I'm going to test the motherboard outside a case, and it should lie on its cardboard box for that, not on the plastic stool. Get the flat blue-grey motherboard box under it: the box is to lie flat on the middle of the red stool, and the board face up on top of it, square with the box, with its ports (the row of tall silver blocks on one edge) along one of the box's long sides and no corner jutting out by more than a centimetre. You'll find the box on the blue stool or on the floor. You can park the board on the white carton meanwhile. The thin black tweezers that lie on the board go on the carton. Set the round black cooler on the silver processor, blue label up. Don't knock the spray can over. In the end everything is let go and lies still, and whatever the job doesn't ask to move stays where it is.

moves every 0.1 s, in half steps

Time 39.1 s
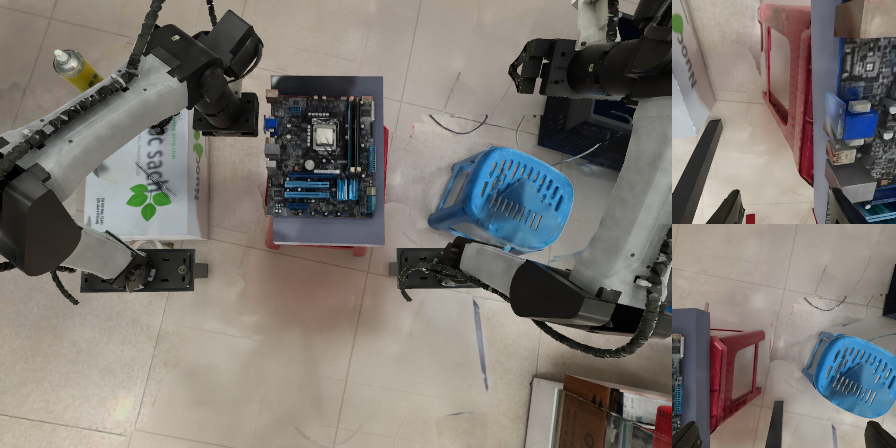C582 R582630320499589545600502497092 L465680315515599499599485493051

L385534549501554477511
L405556553506558483511
L417580559509556492513
L420600564509552499508
L417608567509550503512
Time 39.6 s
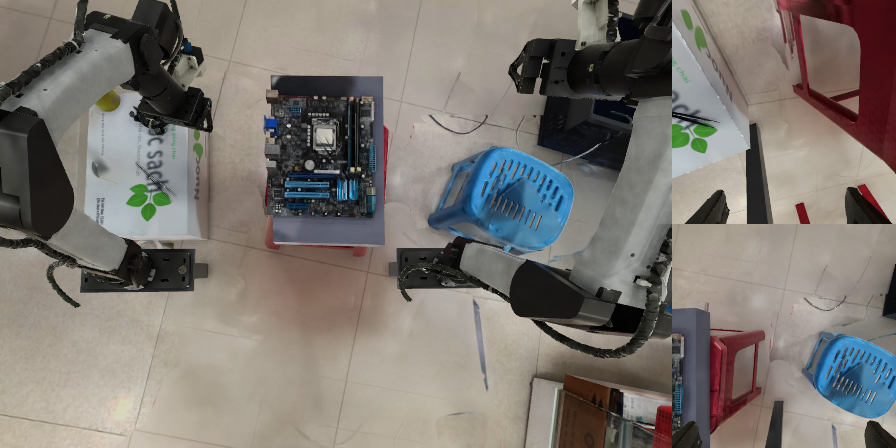C582 R582630320499589545600502497092 L443694322517598490594481472068

L411608572513550506508
L404606576516548508512
L400602579519548506508
L395596588521544507512
L392590597523542506508
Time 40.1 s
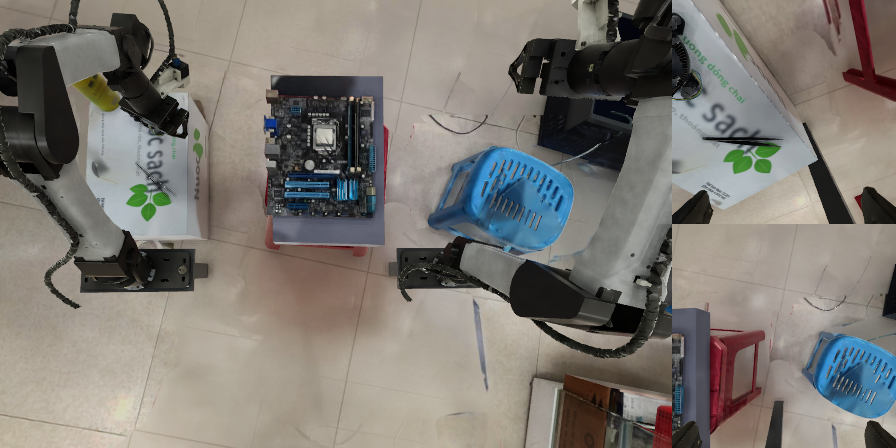C582 R582630320499589545600502497092 L422717330509598485586484451086

L387584608527538507507
L383582607527534507500
L380586595527530509500
L380590585524526510500
L411588565520522509500
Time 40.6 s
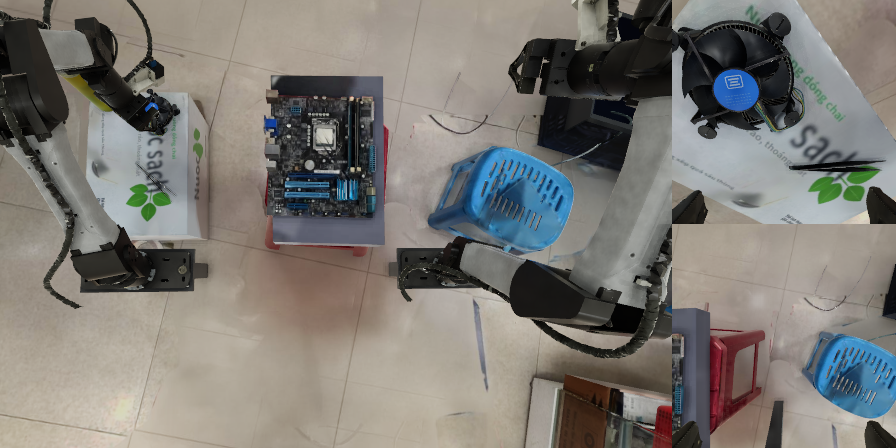C582 R582630320499589545600502497092 L397739344502600492577493436092

L441584552517518506500
L474550542514514502500
L489520539515510501500
L494498538515506501500
L496492537513502500500
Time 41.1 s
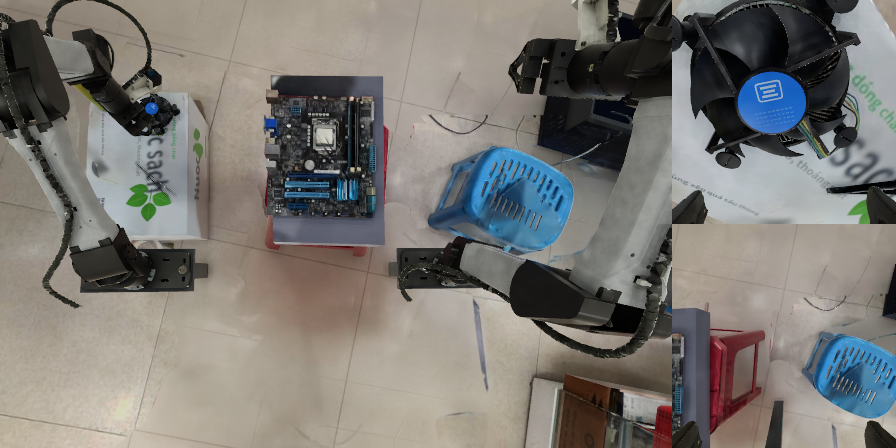C582 R582630320499589545600502497092 L392749346500600494572496431092

L498492531511502499500
L499492529511500499500
L499494523509500499500
L501496515
L503494511
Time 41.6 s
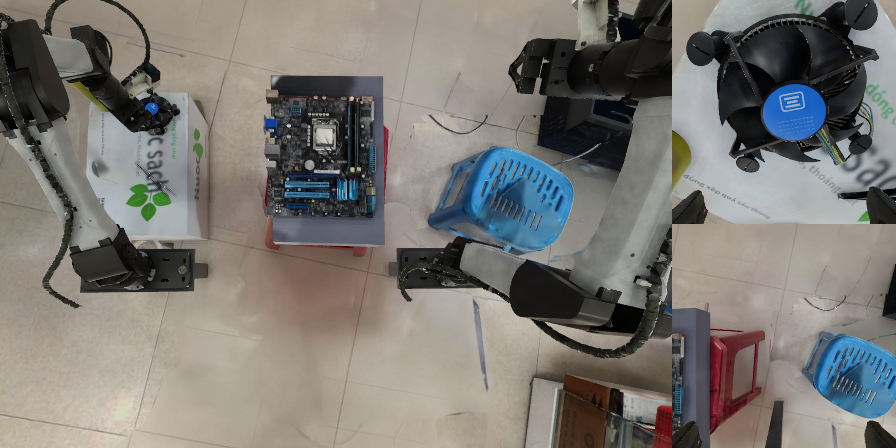C582 R582630320499589545600502497092 L391748349499600498572499431092

L504496508
L503498503
hold
hold
hold
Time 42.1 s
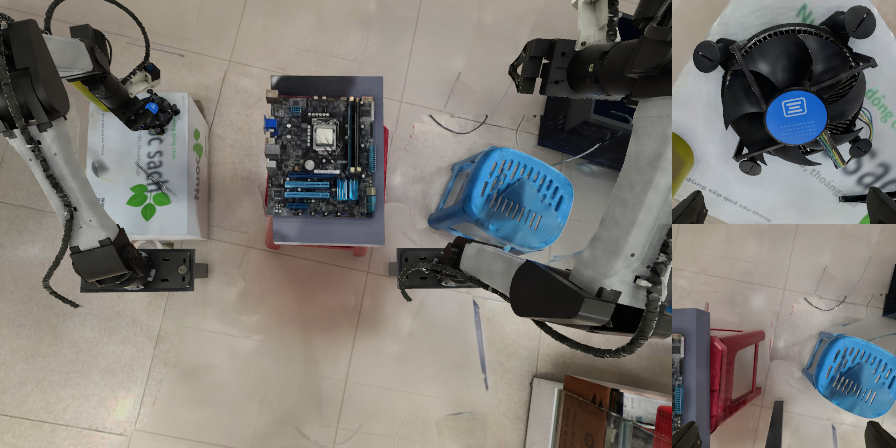C582 R582630320499589545600502497092 L391748350500600499572499431092

hold
L499504497500502500500
L499512496
L499512496
L500512494
L501512490
L502512488
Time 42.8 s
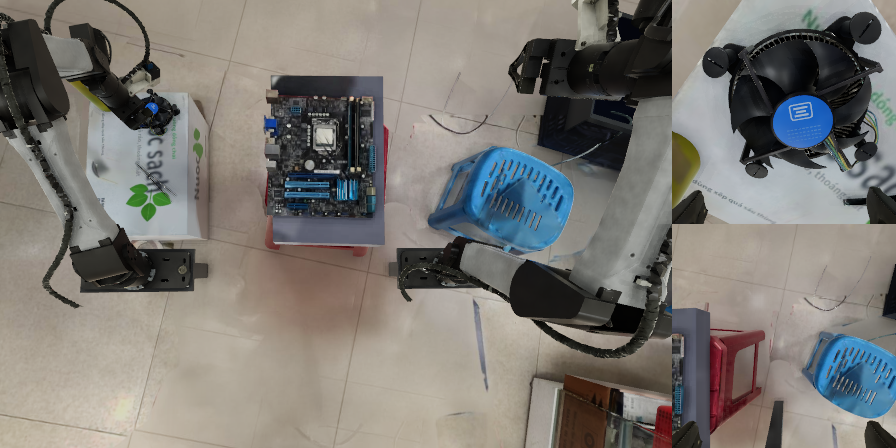C582 R582630320499589545600502497092 L391748351500600500572500430092

L512524496496506499500
L524536504496508499500
L532544513496510499500
L536540525498512499500
L537534533502512501500
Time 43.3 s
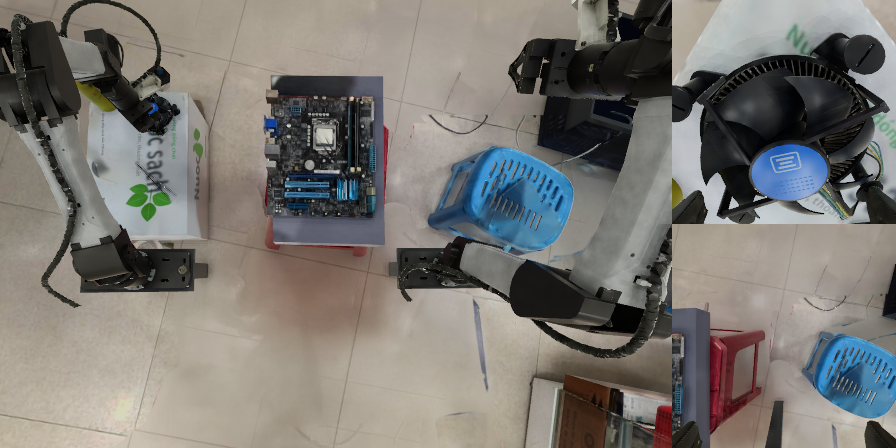C582 R582630320499589545600502497092 L395755352501600498568498427092

L536532533502512501500
L523522520500508500500
L514512509
L506504502
hold
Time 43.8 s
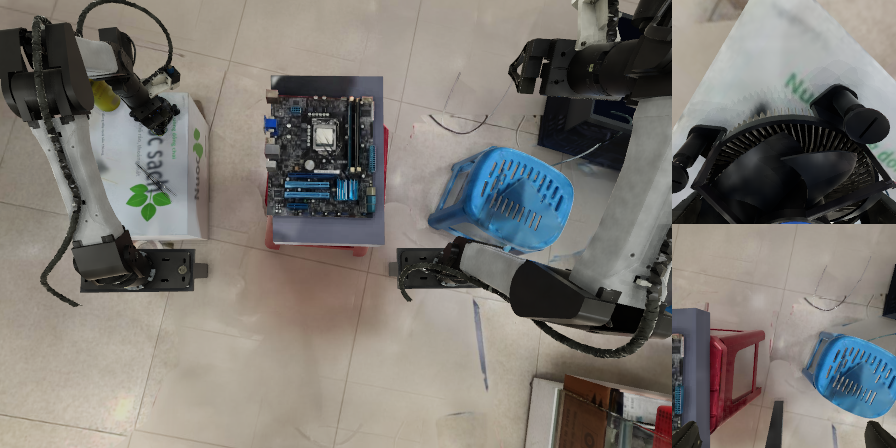C582 R582630320499589545600502497092 L398759356500600499565499424092

hold
hold
hold
L503502499
hold
hold
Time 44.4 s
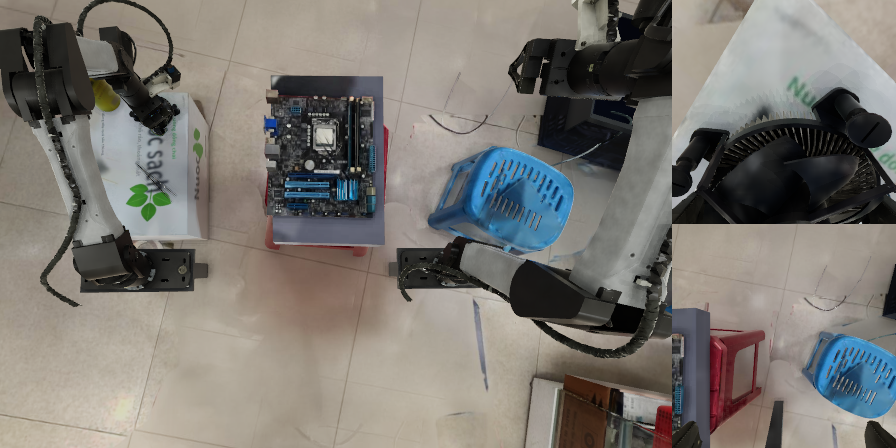C582 R582630320499589545600502497092 L398759356501600499565499424092

hold
hold
L501500498499500502460
L501500498499500502460
L500500500499500502460
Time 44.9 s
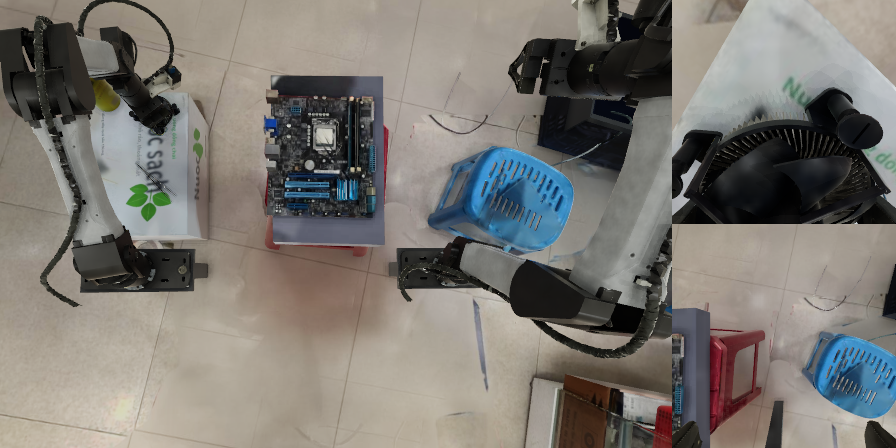C582 R582630320499589545600502497092 L399759356501600498565498424085

L498500499500498500460
L498500499500498500460
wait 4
L500476500
L500454500
L518408497500506500490
L535364497500512500490
L561328499504520501490
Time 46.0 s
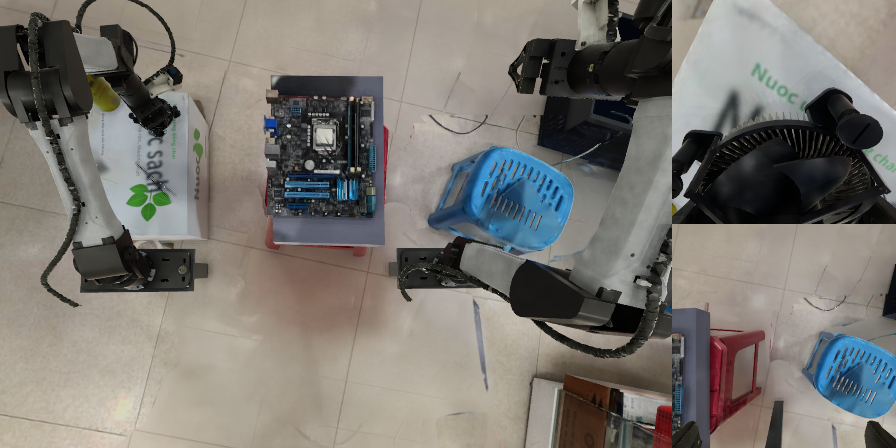C582 R582630320499589545600502497092 L402750352501600495563495422085

L577314504508526501490
L585324484506530500490
L586340461502532501490
L584350443497532501490
L582352436497534501490
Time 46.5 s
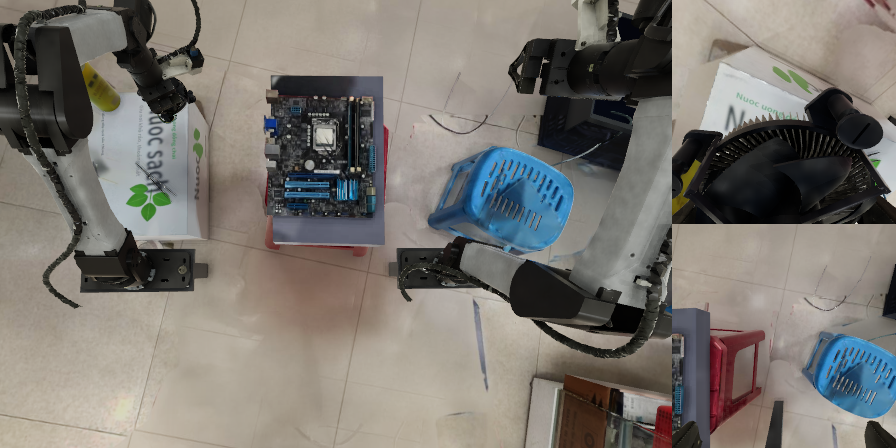C582 R582630320499589545600502497092 L420720350500600498546498411085

L582350436499534502490
L581348434500534500490
L578350435500534500490
L578350435499534502490
L580346442500532500490
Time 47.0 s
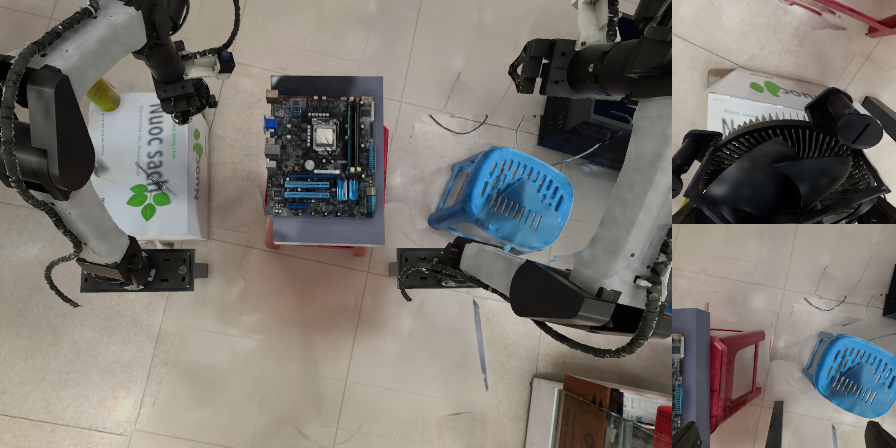C582 R582630320499589545600502497092 L439695339499600497523498403085

L584340450503532499490
L589344447504532499490
L593352440503532499490
L605378431500532500490
L612398429497530501490
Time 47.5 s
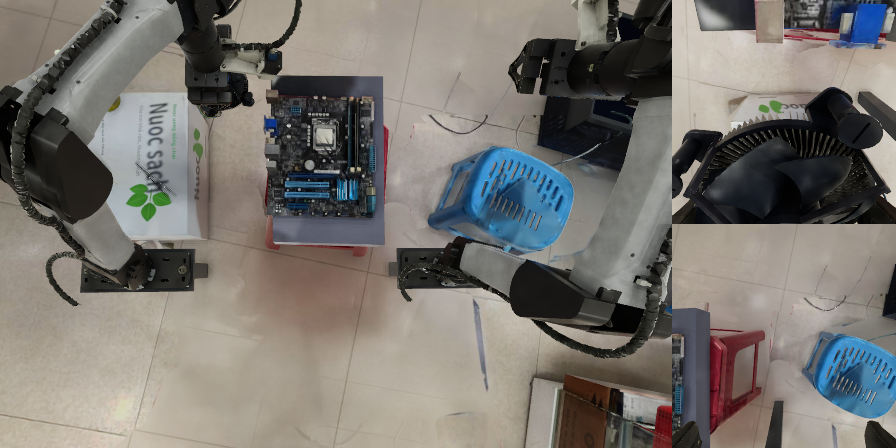C582 R582630320499589545600502497092 L462670332501600501498501400085

L622440431495528503490
L629480435492526506490
L631514440494522504490
L635524448500520500490
L629518460507516492490
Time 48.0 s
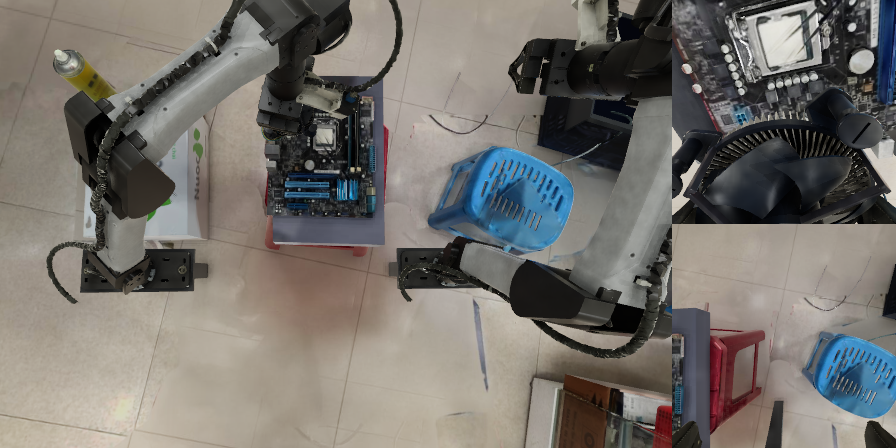C582 R582630320499589545600502497092 L489669321498600498477498403085

L626510474511514487490
L601500489512508483490
L582494500513504481490
L545488504509500486490
L526480511508498488490
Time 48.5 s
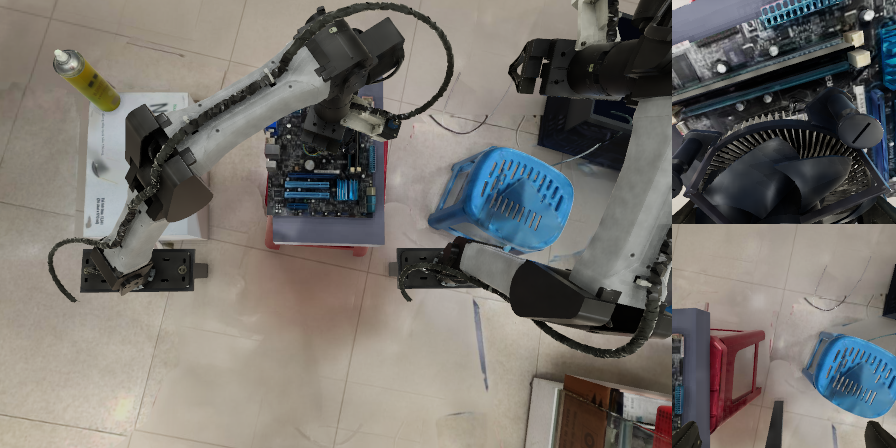C582 R582630320499589545600502497092 L508674315503600502468503405085

L515480513508498490490
L511480512507498492490
L511480512505498491490
L509482511505498491490
L510484509504498493490
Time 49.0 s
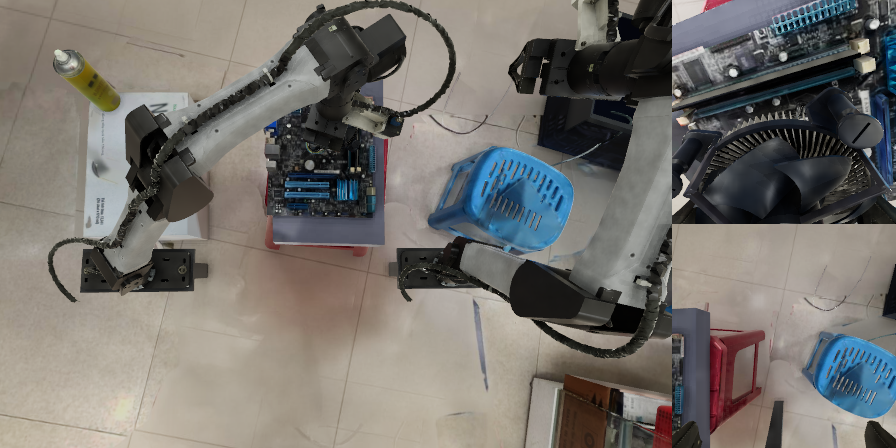C582 R582630320499589545600502497092 L509673316505600503469505405085

L507488504504498495490
L503488503
L501492503
L499492502
L498492499
L498494499
L498494499
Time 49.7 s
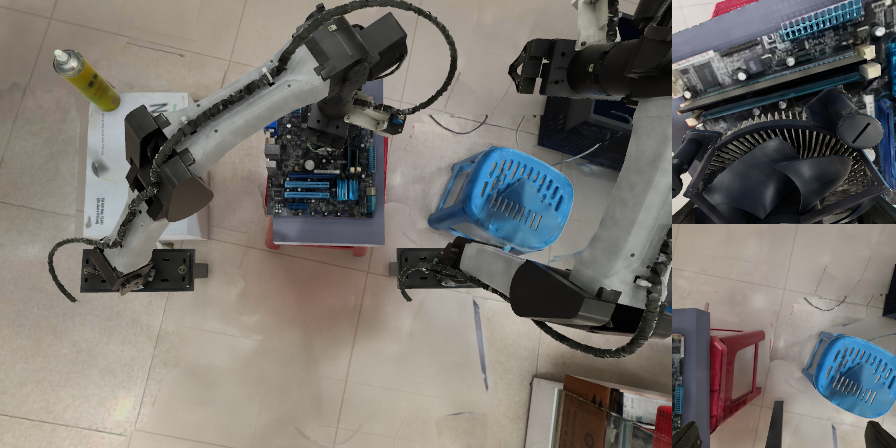C582 R582630320499589545600502497092 L510673316507600504470506405085

L498494499
L498494499
L496494499
L496494499
L496494499
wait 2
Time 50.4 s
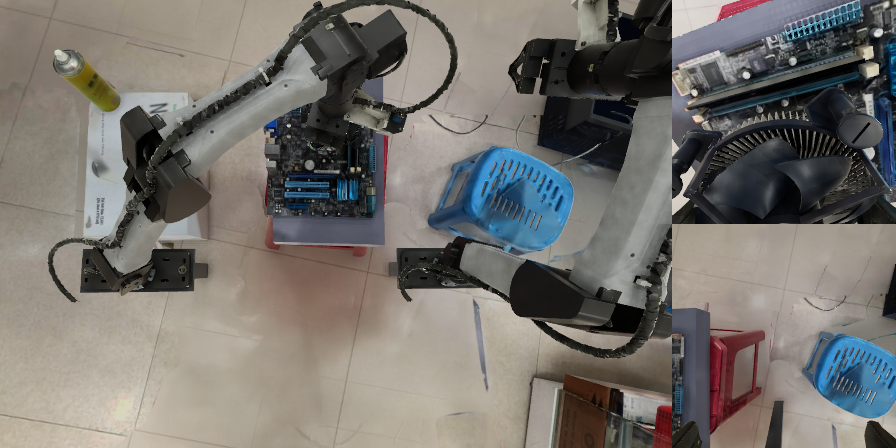C582 R582630320499589545600502497092 L510671317508600505470507405085

L499506497
L499504497
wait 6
L492514499499504504490
L484524499496508505490
L487520500498508506490
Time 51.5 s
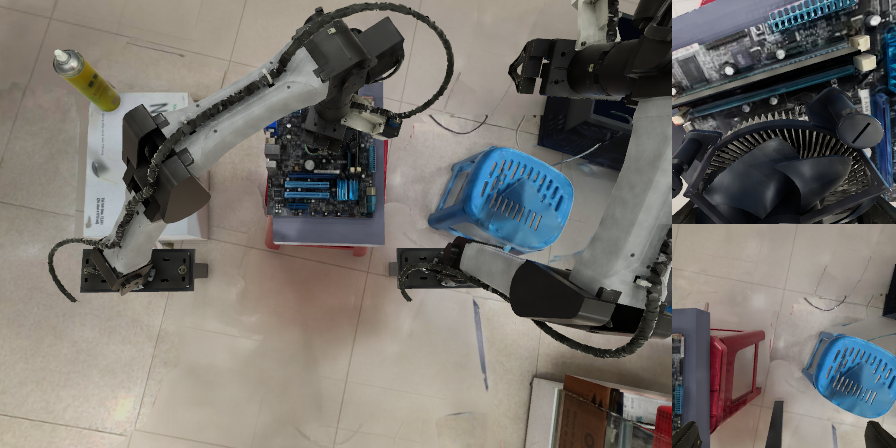C582 R582630320499589545600502497092 L508675315504600503469503405085

L499504504500506500490
L505490510504504495490
L505490510504504495490
L506502508501502496490
L504512508500502500490
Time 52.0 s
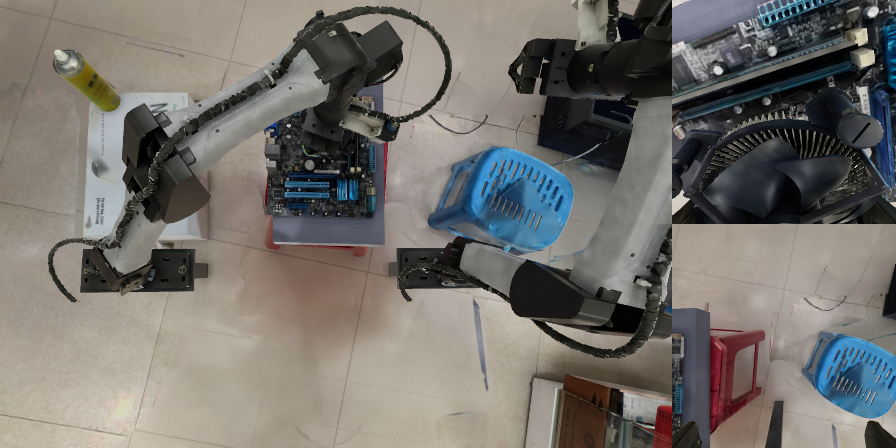C582 R582630320499589545600502497092 L508675315503600502467503406085

L504524508497502503490
L500536506496502507490
L500546506493502508490
L500556506492500510490
L500554506492500510490
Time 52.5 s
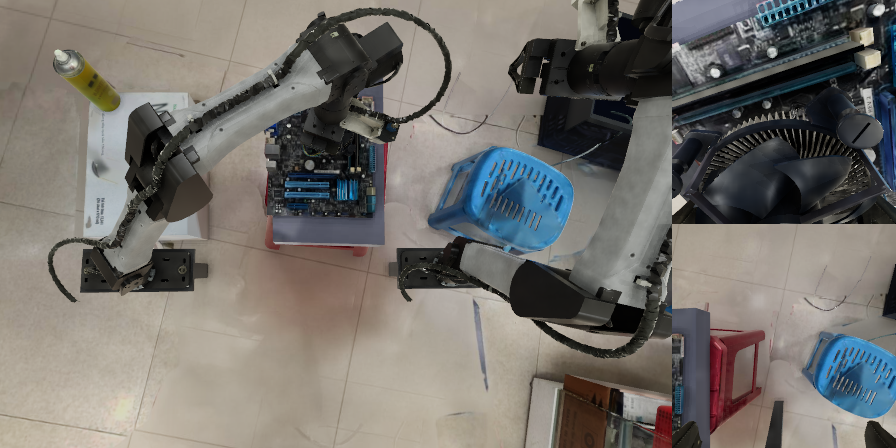C582 R582630320499589545600502497092 L508678315502600501466502406085

L501544504493500508490
L501534504496500507490
L501528504
L501528504
L501528504
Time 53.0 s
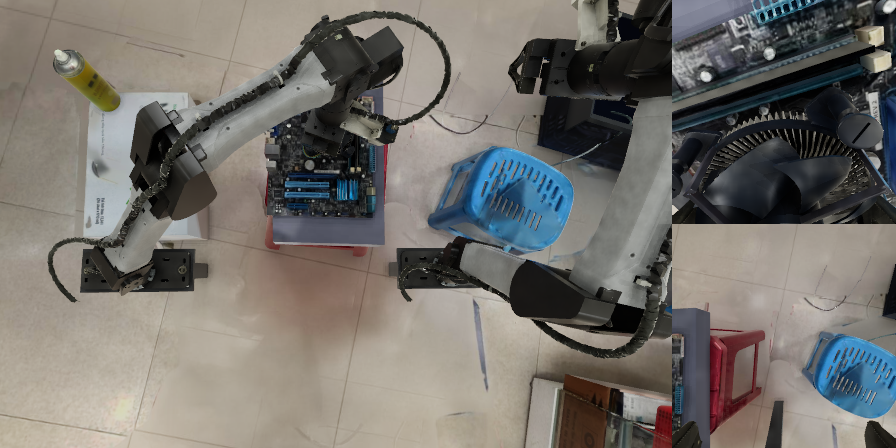C582 R582630320499589545600502497092 L508680315500600500466501406085

L501524504
L501512504
hold
L501496503
hold
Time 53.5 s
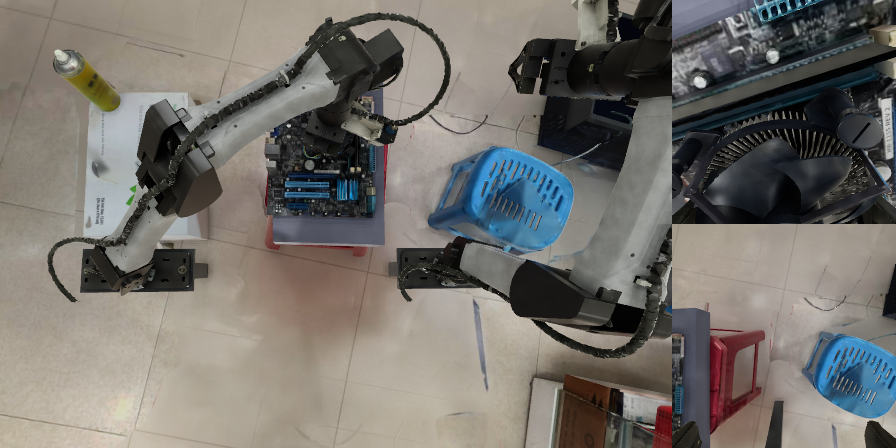C582 R582630320499589545600502497092 L508683316498600499467499406085

hold
hold
L499500497500500500514
L499500497500500500509
L499500497500500500508
hold
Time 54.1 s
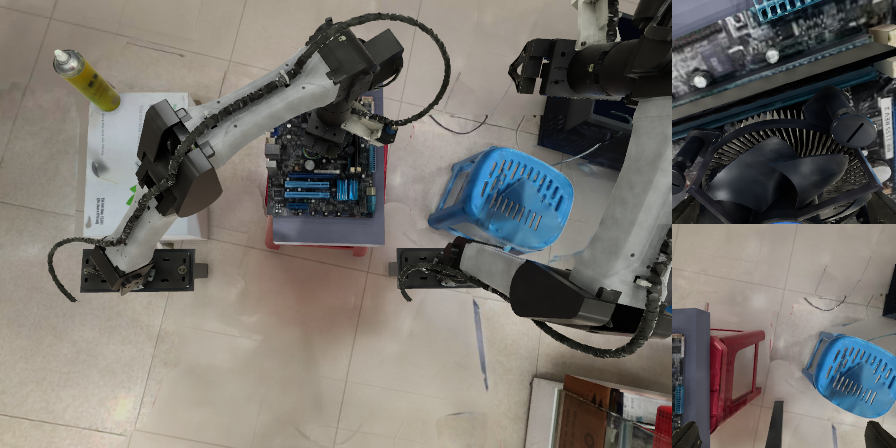C582 R582630320499589545600502497092 L508683316498600499466499406092

hold
hold
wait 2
L499474497502500494500
L500448500508500488500
L502424501510500482500
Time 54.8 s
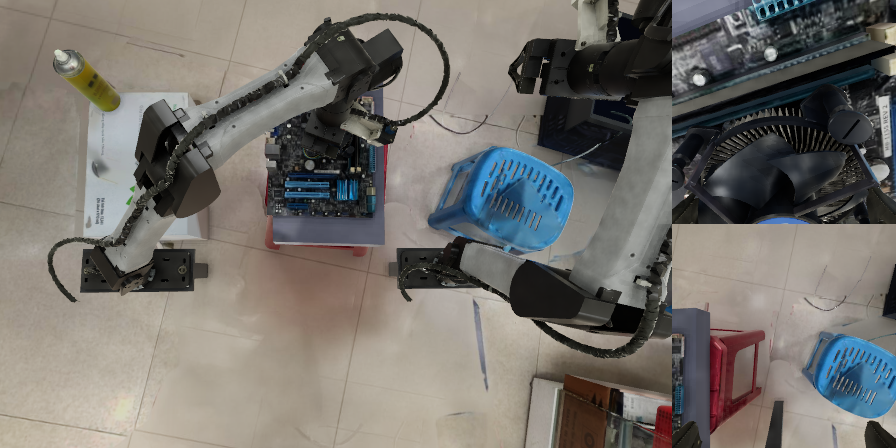C582 R582630320499589545600502497092 L508681316500600500466500406092

L504406501513500479500
L494428498509480484500
L485456495503460492500
L468478489496424501492
L454490487490396505492
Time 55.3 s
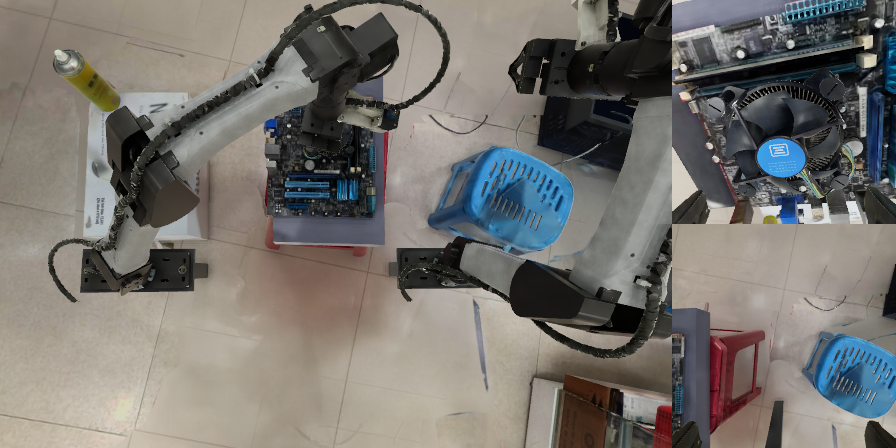C582 R582630320499589545600502497092 L506671315505600505486505401087

L442492483487376506488
L438484484487366506493
L437484481491362501488
L437486479493358496491
L436496477496358486483
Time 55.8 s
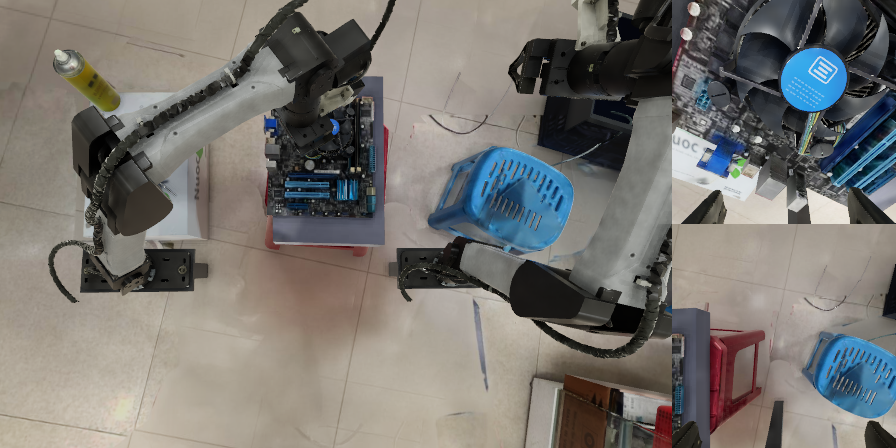C582 R582630320499589545600502497092 L493672310498600499560501420068

L446498484503358478488
L457500490509364473484
L469500498511370472490
L485512506510398476492
L496522511509424480500
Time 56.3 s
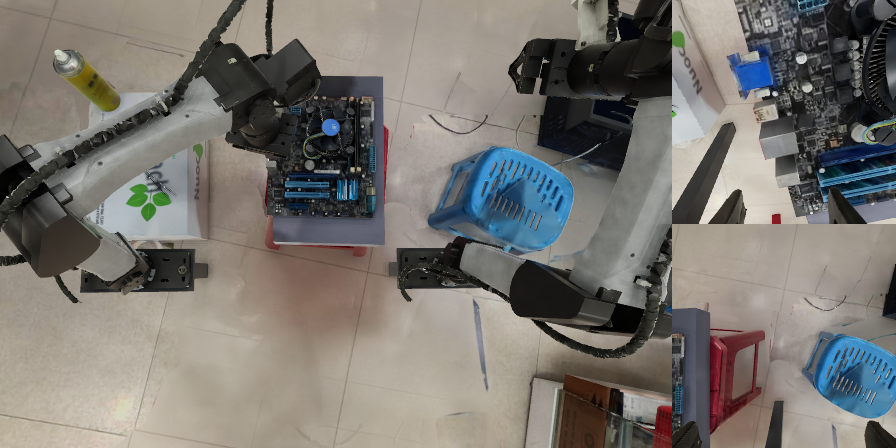C582 R582630320499589545600502497092 L481674305506600504597495477049

L508518515507454485500
L510508514506474489500
L512494515505484491500
L507492511504490495500
L502494507503494497500
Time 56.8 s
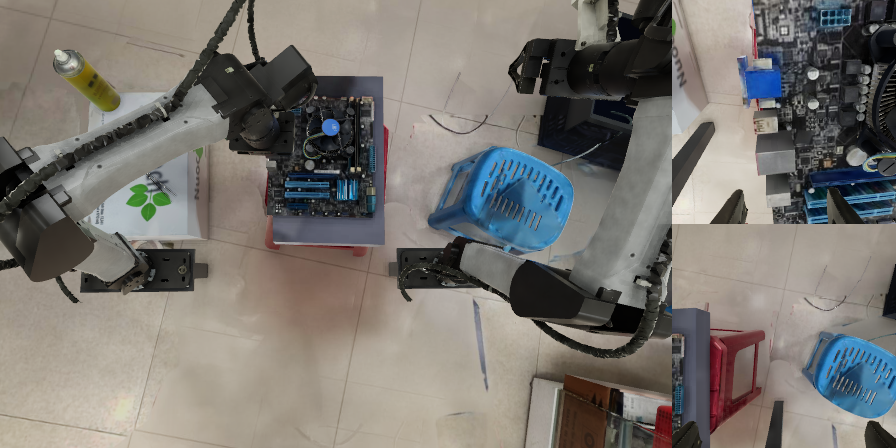C582 R582630320499589545600502497092 L482677306510599508599491495047

L500494506503494497500
L501494504
L499496504
hold
hold
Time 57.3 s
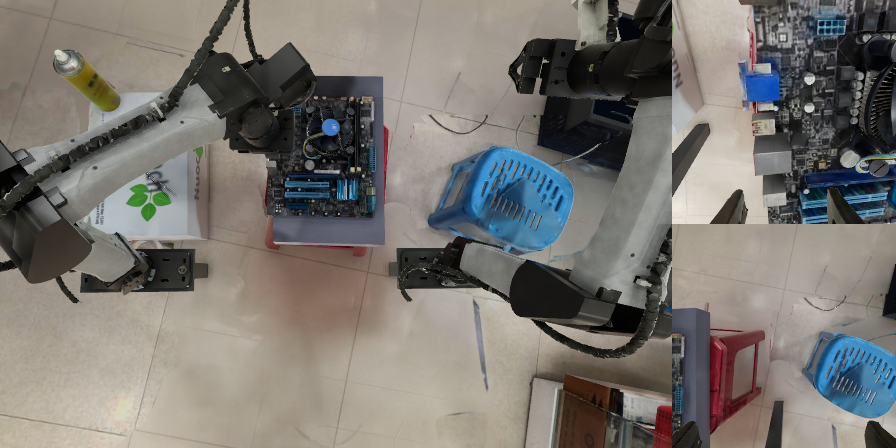C582 R582630320499589545600502497092 L483676307511599509599489497047

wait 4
L495510503497500503500
L492522506496500507500
L494522504496500507500
L496520501494500506500
L499540497490502511500
L499558497486502516500
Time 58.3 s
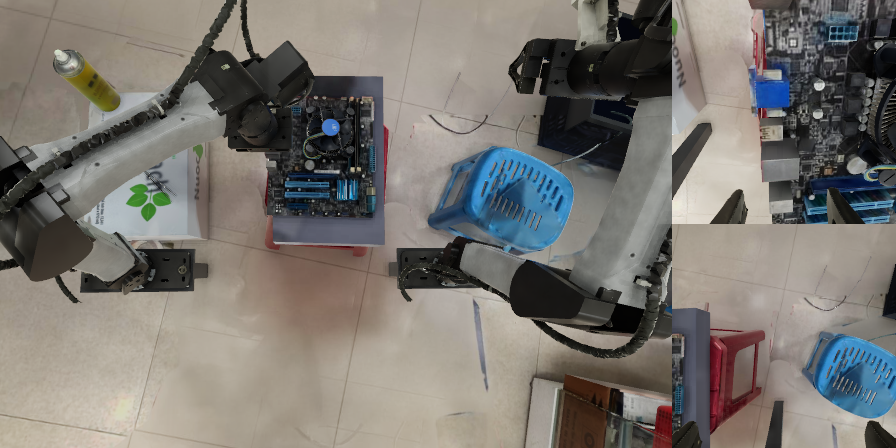C582 R582630320499589545600502497092 L482677308510599509599490498047

L499572497483502520500
L499574497483502520500
L499550497487502513500
L501528498493502508500
L502512501
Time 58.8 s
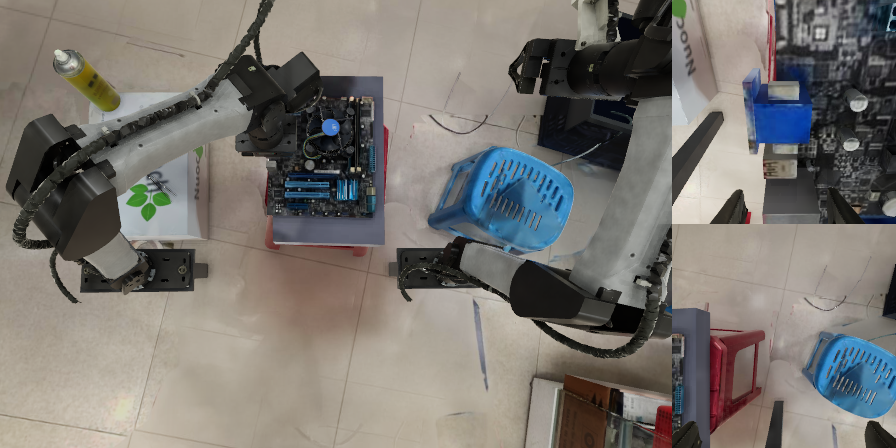C582 R582630320499589545600502497092 L481687307501600501600499499047

L503510499
L503510499
L503510499
L502510501
L504506501
hold
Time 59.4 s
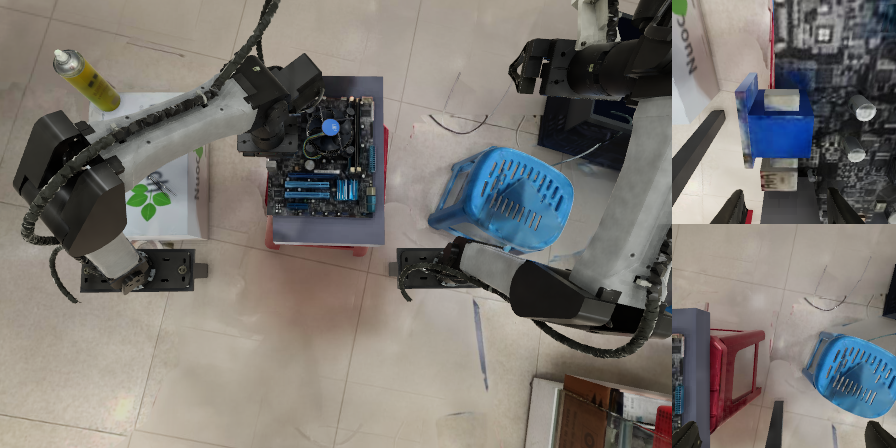C582 R582630320499589545600502497092 L481688308499600500600501498047

hold
hold
L497500497
L499500497
L499500497500500500460
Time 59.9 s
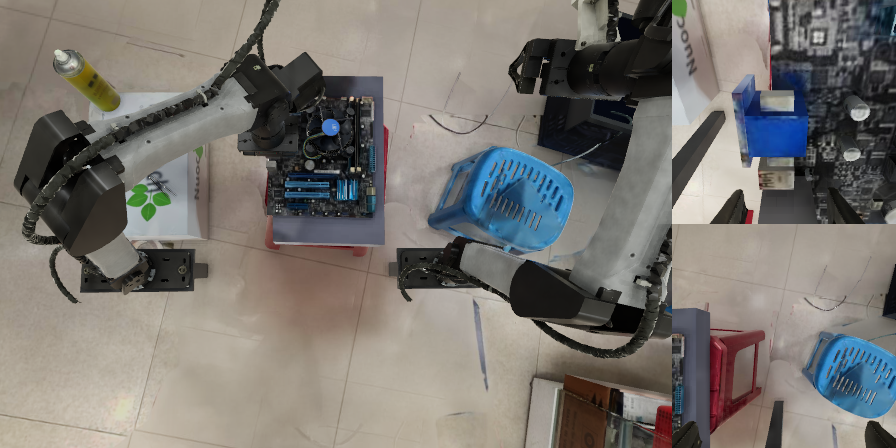C582 R582630320499589545600502497092 L481688308499600500600501498047

L499500497500500500460
L501500498500500500473
L498500499500500500474
L498500499500498500474
L498500499500498500474
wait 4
L504498499
L509494499
L515494499
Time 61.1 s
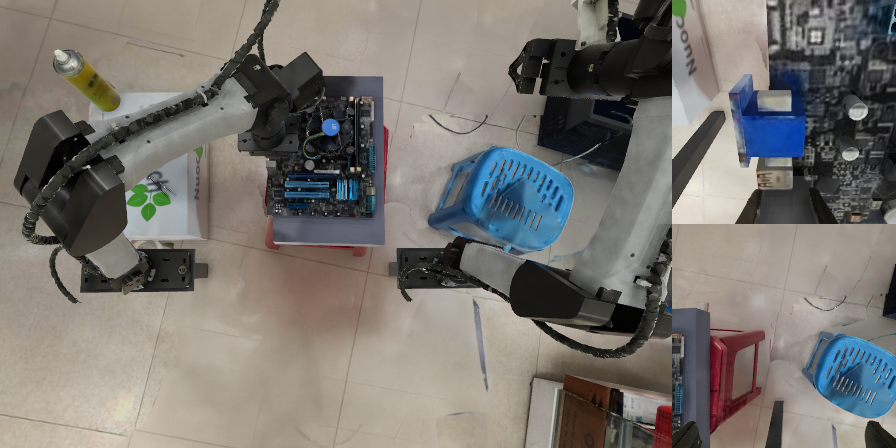C582 R582630320499589545600502497092 L481688308499600500600501498027

L521494501500496500490
L525498500
L528504499
L523504499
L519504500
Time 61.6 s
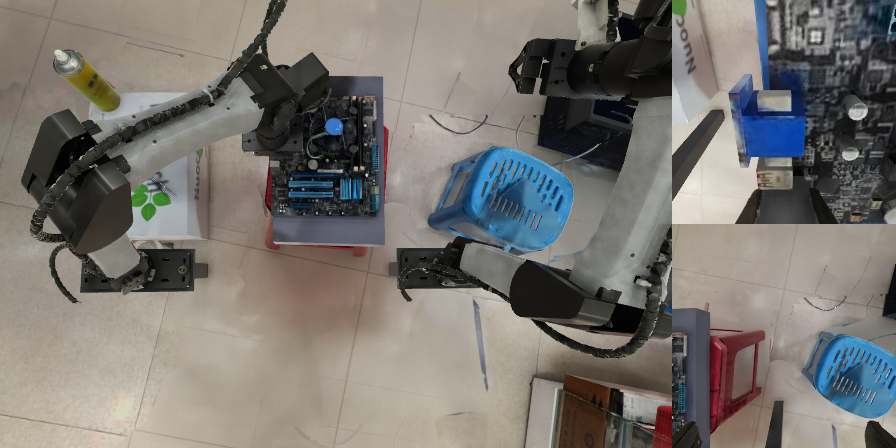C582 R582630320499589545600502497092 L483688307499600500600501499027

L517504499
L517504499
L517504499
L515504501
L510504501
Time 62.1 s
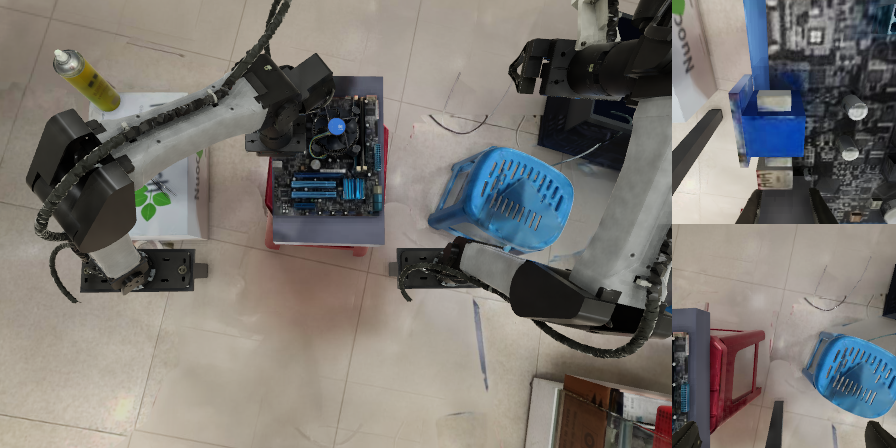C582 R582630320499589545600502497092 L484688307499600500600501500027

L508504501
L506504502
L506504502
L504502501
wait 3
L502502501500498500523
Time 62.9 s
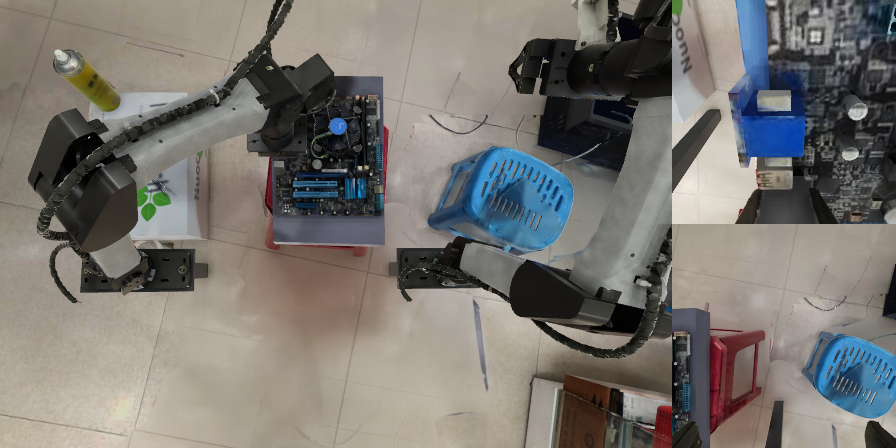C582 R582630320499589545600502497092 L485688307499600500600501500027

L502502501500498500523
L500500500500500500519
L494492498
L492488499
L492488499
L492488499
L492488499
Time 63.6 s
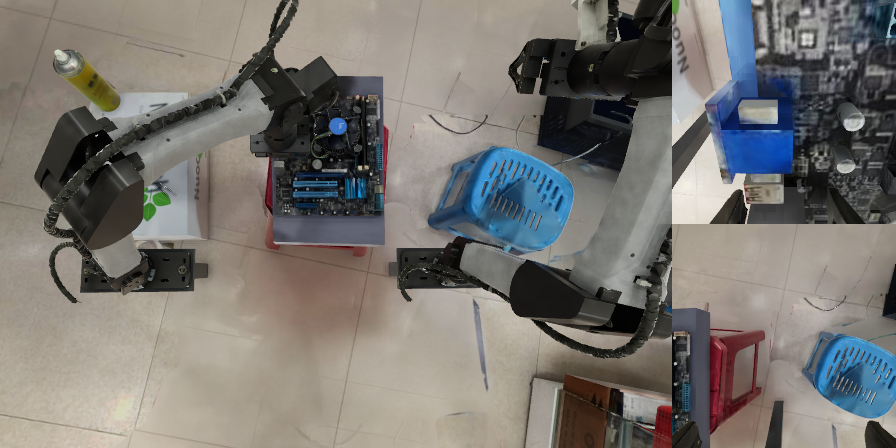C582 R582630320499589545600502497092 L486690308499600499600501500048

L494476498503500497500
L496464499506500494500
L498450499508500488500
L497446501511500487500
L496440501511500485500
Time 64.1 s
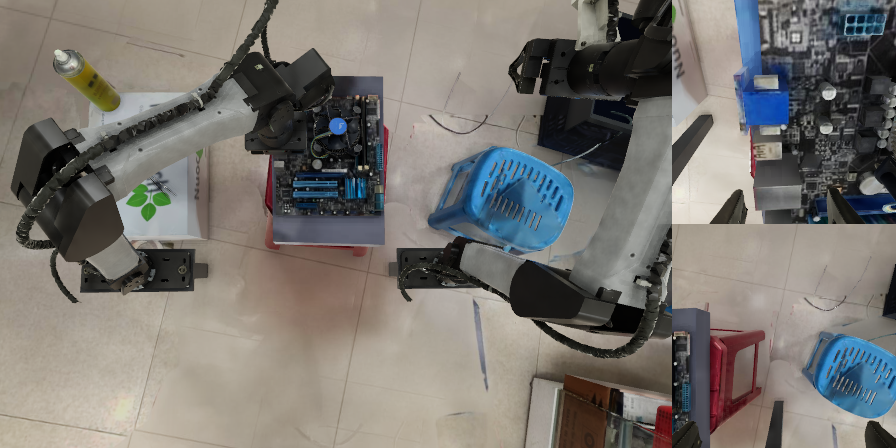C582 R582630320499589545600502497092 L486681308506600505600494500048

L496436499511500485500
L486420491503500497500
L479406487493500508500
L475402486489500515500
L467418479485500520500
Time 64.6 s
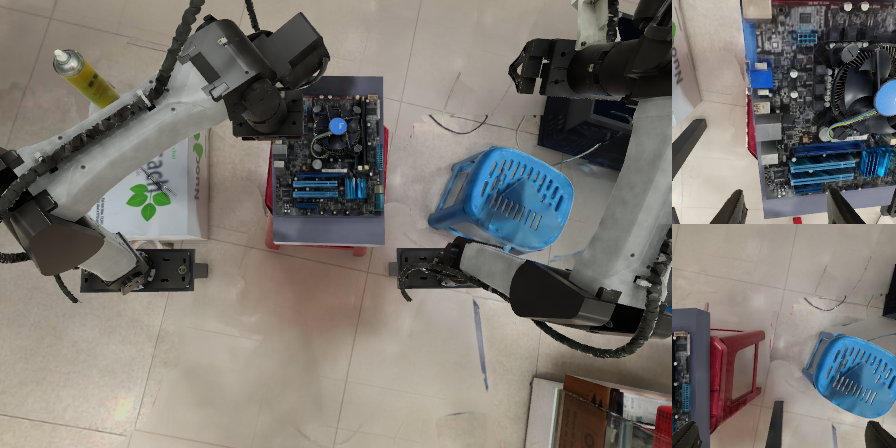C582 R582630320499589545600502497092 L486659308512599510599488500048

L464472475482500523500
L469510479482500523500
L477526486486500518500
L489522496490500511500
L497516501496500507500
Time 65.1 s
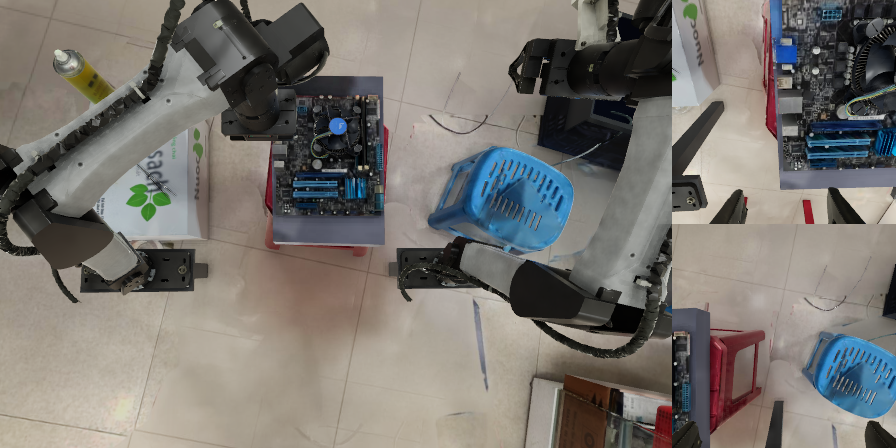C582 R582630320499589545600502497092 L482656304504600503600496500048

L499516504496500505500
L501514504
L501508504
L501504504
hold
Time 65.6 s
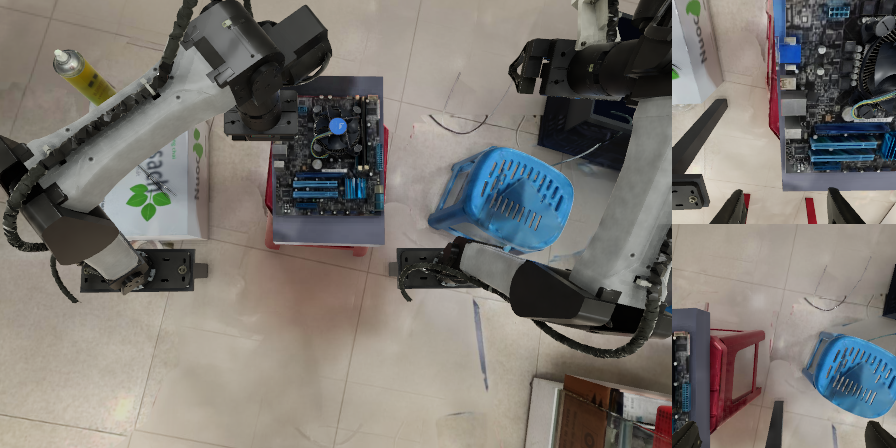C582 R582630320499589545600502497092 L482658305502600501600498500048

hold
hold
hold
hold
hold
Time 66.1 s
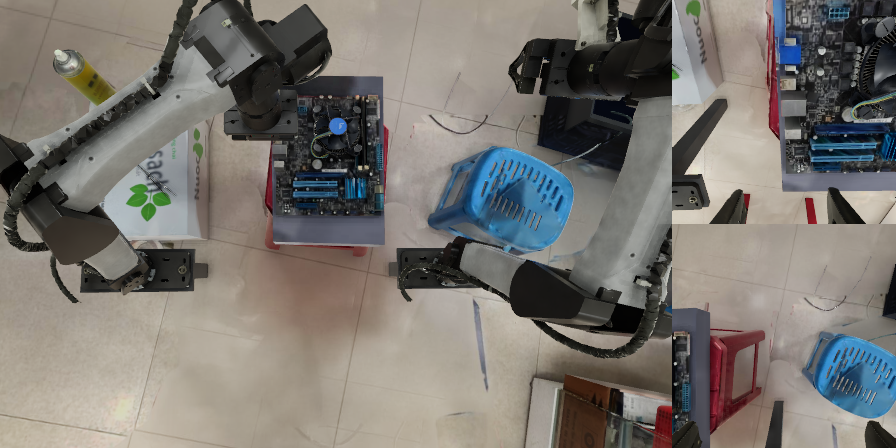C582 R582630320499589545600502497092 L482658305502600502600498500048

hold
hold
hold
hold
hold
